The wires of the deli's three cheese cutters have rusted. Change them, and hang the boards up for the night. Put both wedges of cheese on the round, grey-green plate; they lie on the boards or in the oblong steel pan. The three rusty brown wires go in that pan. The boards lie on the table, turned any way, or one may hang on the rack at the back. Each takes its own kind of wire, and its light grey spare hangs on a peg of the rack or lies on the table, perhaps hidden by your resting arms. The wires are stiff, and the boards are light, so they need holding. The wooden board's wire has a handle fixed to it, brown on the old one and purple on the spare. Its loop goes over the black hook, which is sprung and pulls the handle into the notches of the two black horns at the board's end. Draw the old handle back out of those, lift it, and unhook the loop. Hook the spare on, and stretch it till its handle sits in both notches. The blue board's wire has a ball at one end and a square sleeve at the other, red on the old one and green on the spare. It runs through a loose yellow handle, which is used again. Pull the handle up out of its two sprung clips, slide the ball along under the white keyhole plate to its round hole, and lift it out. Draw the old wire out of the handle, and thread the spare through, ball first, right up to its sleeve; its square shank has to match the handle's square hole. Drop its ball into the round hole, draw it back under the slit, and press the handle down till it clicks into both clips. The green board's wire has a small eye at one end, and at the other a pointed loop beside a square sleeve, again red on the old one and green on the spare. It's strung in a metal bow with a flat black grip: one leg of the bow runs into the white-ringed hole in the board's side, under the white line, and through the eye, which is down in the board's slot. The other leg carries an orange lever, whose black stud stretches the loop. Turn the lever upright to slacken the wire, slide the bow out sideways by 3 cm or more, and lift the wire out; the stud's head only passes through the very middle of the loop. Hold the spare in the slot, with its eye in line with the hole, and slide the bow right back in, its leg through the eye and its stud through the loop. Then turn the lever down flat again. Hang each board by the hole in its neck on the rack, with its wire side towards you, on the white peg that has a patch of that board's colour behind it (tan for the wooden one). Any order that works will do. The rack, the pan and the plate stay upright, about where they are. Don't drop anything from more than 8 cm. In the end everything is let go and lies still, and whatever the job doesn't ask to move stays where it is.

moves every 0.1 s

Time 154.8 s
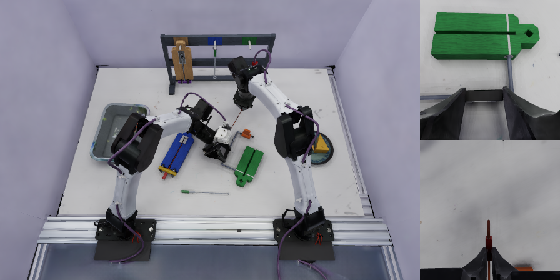C563 R533730402517592536587503452007 L515734352579546460456497410047

R499525497497504498493
R500523499499503498493
R500524500
R499523500
R499521501
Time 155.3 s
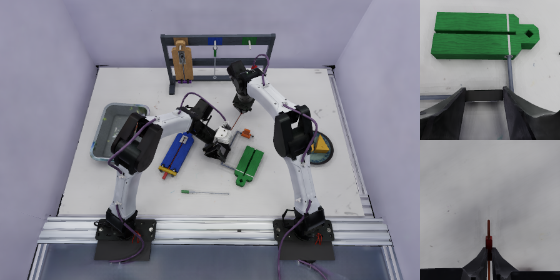C563 R533734401518592535587502450007 L515734352579546460456497410047

R499520501
R499521500
R499523499
R499521499
R499518500
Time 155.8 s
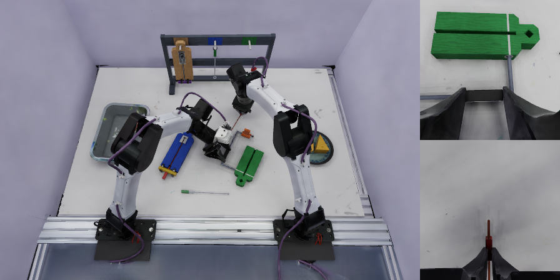C563 R533737402518592535587502450007 L515734352579546460456497410047

R499515500
R499514499
R500514499
R500514498
R500512498
